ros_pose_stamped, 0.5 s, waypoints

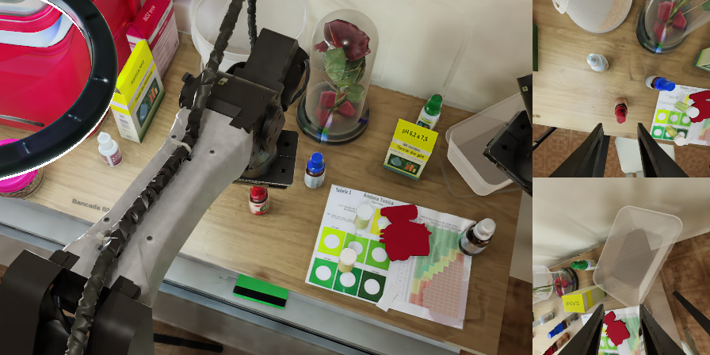R 356 -265 116, 51 -9 -85, -67 -66 -33, 45. L 395 58 111, 27 -10 -96, -31 -95 1, 45. Camera 40 107 777, 45 -8 -89, -17 -99 0
right_pose: {position: {x: 0.3564, y: -0.2645, z: 0.1158}, orientation: {x: -0.873, y: 0.405, z: -0.261, w: 0.068}}
right_gripper: {position: 0.0451}
left_pose: {position: {x: 0.3946, y: 0.0579, z: 0.1112}, orientation: {x: 0.978, y: -0.153, z: 0.140, w: 0.028}}
left_gripper: {position: 0.0452}

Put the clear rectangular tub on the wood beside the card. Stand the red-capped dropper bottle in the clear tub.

right_pose: {position: {x: 0.3572, y: -0.3225, z: 0.0983}, orientation: {x: -0.797, y: 0.578, z: -0.174, w: -0.026}}
right_gripper: {position: 0.0498}
left_pose: {position: {x: 0.3909, y: 0.0572, z: 0.1079}, orientation: {x: 0.979, y: -0.152, z: 0.131, w: 0.022}}
left_gripper: {position: 0.0456}
